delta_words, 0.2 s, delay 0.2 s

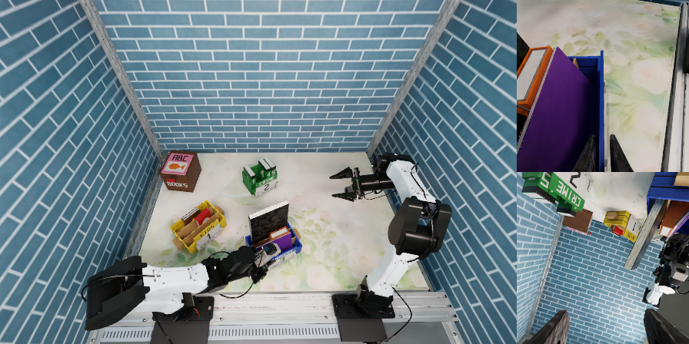R 279 640 474, -93 35 11, 1 34 -94, 64. L 54 803 266, 77 52 37, 43 0 -90, 14. Camera 895, 1 76 65, 100 -1 0

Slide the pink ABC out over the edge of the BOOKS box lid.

R right 0 open 1 L left 15 up 20 near 8 tipaway 1 tipright 2 close 1
